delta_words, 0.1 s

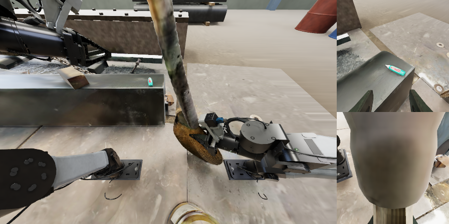R 98 344 156, -79 41 46, 50 -2 87, 26. L -202 122 325, 65 42 64, 71 -2 -71, 49. Camera 602, 0 80 60, 100 0 0

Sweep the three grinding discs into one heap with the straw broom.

R left 4 up 10 near 3 tipaway 1 ccw 2 tipleft 1 close 26 L right 0 tipaway 0 close 1
